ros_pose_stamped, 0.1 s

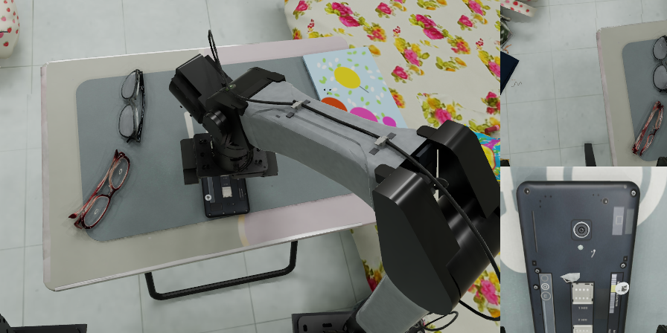R 264 -56 46, 10 0 -100, 10 -100 1, 92. L 277 307 305, 48 -1 -88, 3 -100 3, 92. Camera -9 0 714, 38 -13 -92, -5 -99 12
right_pose: {position: {x: 0.2642, y: -0.0558, z: 0.0456}, orientation: {x: 0.998, y: 0.049, z: 0.048, w: 0.003}}
right_gripper: {position: 0.0922}
left_pose: {position: {x: 0.2768, y: 0.3069, z: 0.3050}, orientation: {x: 0.968, y: 0.016, z: 0.249, w: 0.009}}
left_gripper: {position: 0.0922}

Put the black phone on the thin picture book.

right_pose: {position: {x: 0.2726, y: -0.0527, z: 0.0493}, orientation: {x: 0.998, y: 0.044, z: 0.054, w: -0.003}}
left_pose: {position: {x: 0.2768, y: 0.3069, z: 0.3050}, orientation: {x: 0.968, y: 0.015, z: 0.249, w: 0.009}}
